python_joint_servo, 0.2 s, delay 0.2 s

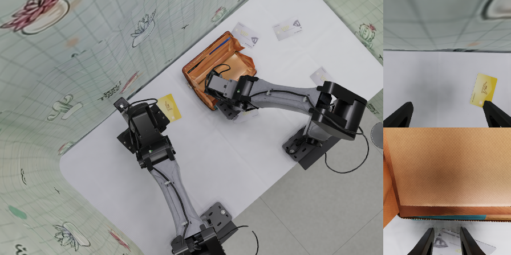R joints 28 93 51 -44 -1 28, 235 -93 19, 5 5 -100, 1 -100 -5, 35. L joints -16 86 63 -38 -8 -15, 363 158 126, 50 1 -87, 2 -100 0, 91. Camera 173 115 1280, 7 -5 -100, -65 -76 0
right.servo_j([0.491, 1.620, 0.898, -0.772, -0.014, 0.487])
right.gripper.move(0.035)
left.servo_j([-0.276, 1.498, 1.107, -0.663, -0.135, -0.261])
left.gripper.move(0.091)

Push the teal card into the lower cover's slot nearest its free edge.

right.servo_j([0.476, 1.649, 0.929, -0.771, -0.012, 0.475])
right.gripper.move(0.034)
left.gripper.move(0.092)
